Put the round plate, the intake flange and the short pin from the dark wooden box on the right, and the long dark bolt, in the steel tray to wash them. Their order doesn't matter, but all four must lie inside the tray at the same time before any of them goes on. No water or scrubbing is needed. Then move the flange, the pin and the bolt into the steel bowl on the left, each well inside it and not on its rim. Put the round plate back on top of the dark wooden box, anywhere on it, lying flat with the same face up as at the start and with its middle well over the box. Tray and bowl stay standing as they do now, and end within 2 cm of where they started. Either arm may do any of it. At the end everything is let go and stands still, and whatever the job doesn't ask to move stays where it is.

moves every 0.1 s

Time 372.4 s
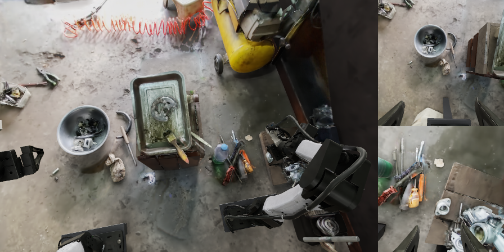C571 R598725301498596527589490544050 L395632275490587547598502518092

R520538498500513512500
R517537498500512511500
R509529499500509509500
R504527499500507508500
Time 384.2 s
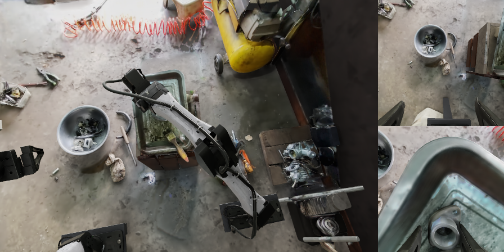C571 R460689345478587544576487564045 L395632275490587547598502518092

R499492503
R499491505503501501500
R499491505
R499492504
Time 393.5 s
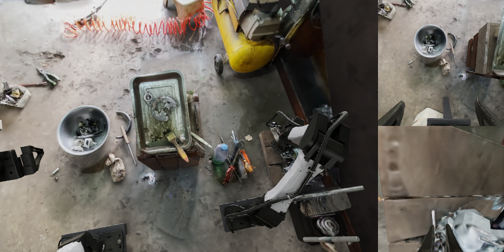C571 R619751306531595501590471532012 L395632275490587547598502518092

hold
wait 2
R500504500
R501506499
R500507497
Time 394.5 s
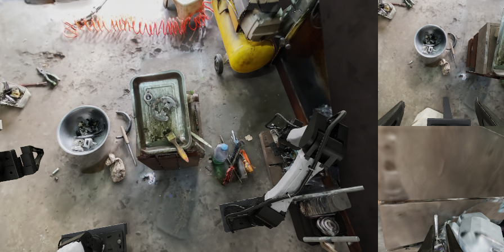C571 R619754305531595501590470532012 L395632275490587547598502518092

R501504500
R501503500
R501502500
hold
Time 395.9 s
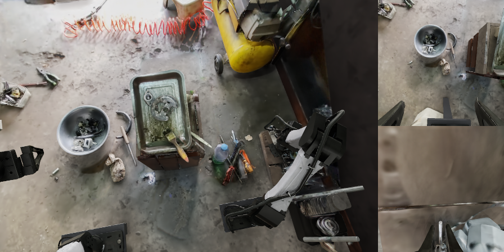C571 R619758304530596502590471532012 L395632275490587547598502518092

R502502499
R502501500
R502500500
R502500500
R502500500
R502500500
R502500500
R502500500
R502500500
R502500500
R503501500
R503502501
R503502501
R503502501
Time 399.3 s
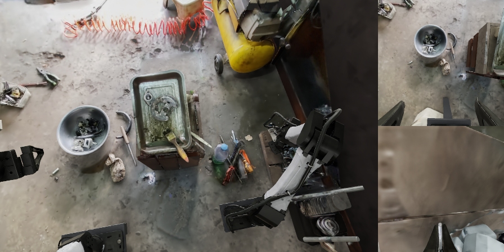C571 R619758308529596500590472533004 L395632275490587547598502518092

R484488525
R482480521502502498497
R482473520503502498497
R483461520504502497497
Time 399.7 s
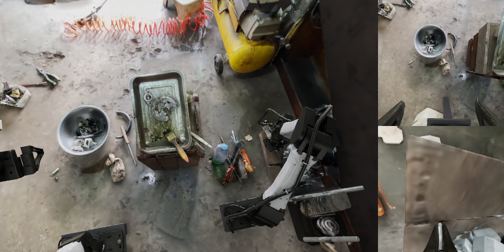C571 R611757310527596497591476535004 L395632275490587547598502518092

R485450522506502496497
R491457520507503496497
R495471514506503496497
R497483507503502497497
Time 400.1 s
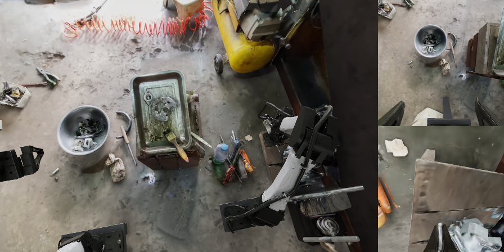C571 R609748315528596500591473533004 L395632275490587547598502518092

R496486504502501498497
R497486506502501497497
R497486506502501497497
R498487507503501498497
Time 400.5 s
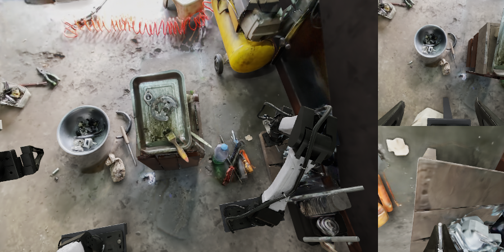C571 R609747315530596500590472532004 L395632275490587547598502518092

R499490506
R500495502
hold
hold
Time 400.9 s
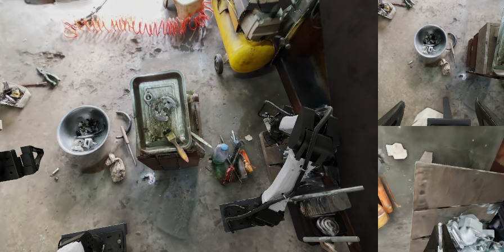C571 R609745316530595502591471531004 L395632275490587547598502518092

hold
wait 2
R497493500
R494486500
R484477501
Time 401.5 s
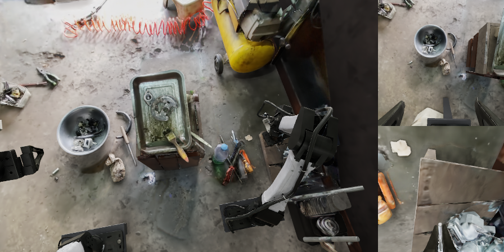C571 R607743315530595500591472532004 L395632275490587547598502518092

R477471504
R464463504503501500497
R456459504503502501497
R451456504504504502497
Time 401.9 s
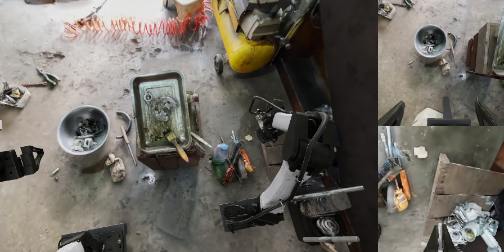C571 R594730315529596500590473535004 L395632275490587547598502518092

R449457505506505503497
R448459505506507504497
R446460504506507506497
R444461506506508507497
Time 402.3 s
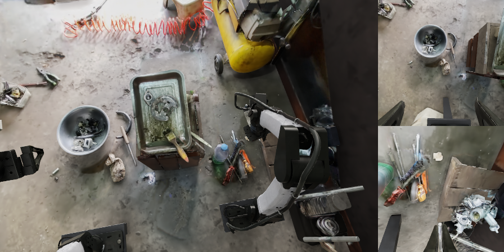C571 R576715313527596500591474533004 L395632275490587547598502518092

R443458512508508507497
R441457517510508508497
R440457516510508509497
R439459514509509509497
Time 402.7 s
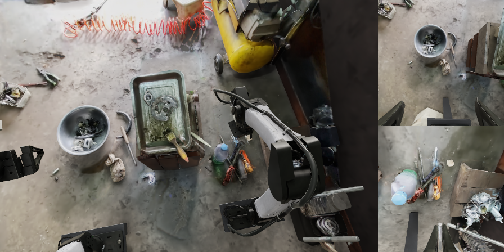C571 R557702313523597504593477530004 L395632275490587547598502518092

R439460513508509510497
R445465513508508509497
R452470512507508509497
R456473510506507508497
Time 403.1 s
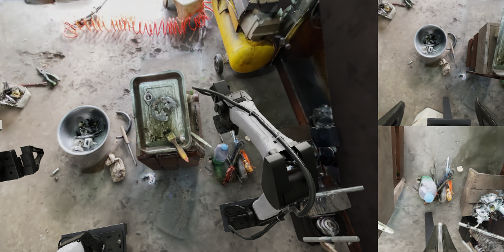C571 R540691315518598508595481525004 L395632275490587547598502518092

R458474509505507508497
R457476509505506508497
R457478509504505507497
R456481508503505507497
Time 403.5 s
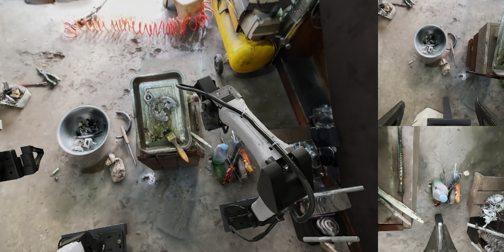C571 R529683315513598512596484522004 L395632275490587547598502518092

R456485507502505506497
R456490506501505506497
R456491506500505505497
R455491507500505505497
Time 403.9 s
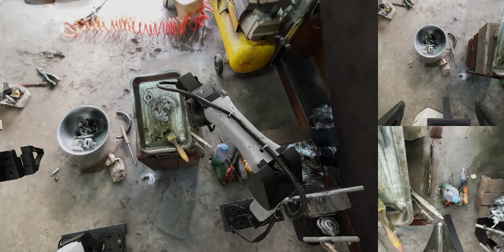C571 R516676315509598515597488519004 L395632275490587547598502518092

R455492507501505505497
R454494507501504505497
R454495506500504505497
R453498506500504505497
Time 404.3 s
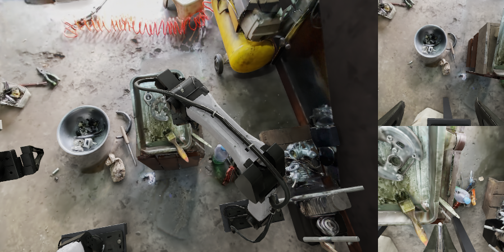C571 R501670316505598518598492517004 L395632275490587547598502518092

R453501506500504505497
R452505505500504504497
R452508505500504504497
R452515505500504504497
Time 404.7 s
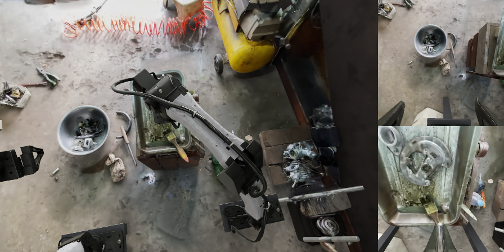C571 R486668317501598520599496515004 L395632275490587547598502518092

R454520505500504503497
R459529504499504502497
R463536504499503502497
R472543504499503502497
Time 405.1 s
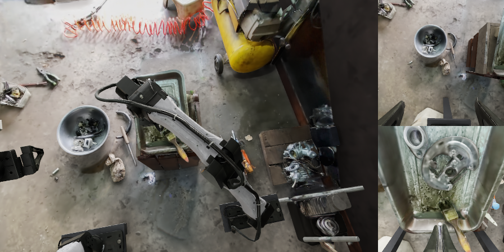C571 R473674317499598521599498513004 L395632275490587547598502518092

R477544506500503502497
R488538502498502500497
R494539500497502498497
R496540500497501498497
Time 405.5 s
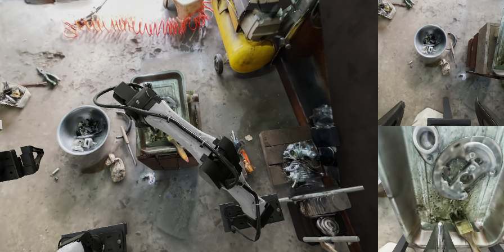C571 R469682318496597523599501511004 L395632275490587547598502518092

R497539500497501498497
R497534499497500498497
R497527500497500498497
R497525499498500498497
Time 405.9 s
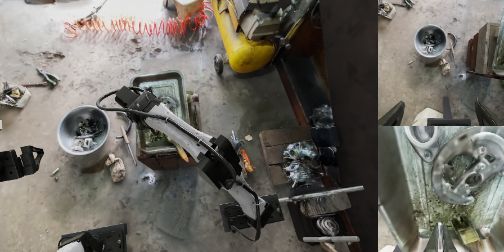C571 R469687318496597522599501511004 L395632275490587547598502518092

R497527500
R499529499497500498497
R499527500497500498497
R499527501497500498497
